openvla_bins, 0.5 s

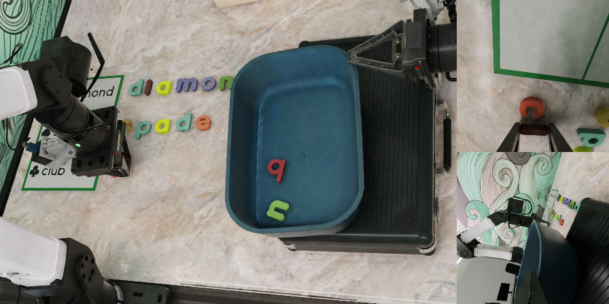R 162 -119 773, -91 3 42, 42 20 89, 0. L -167 18 981, 36 42 83, 1 -89 45, 28. Camera 779, -36 -43 -83

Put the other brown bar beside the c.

128 128 128 128 128 128 0 128 129 128 128 128 127 113
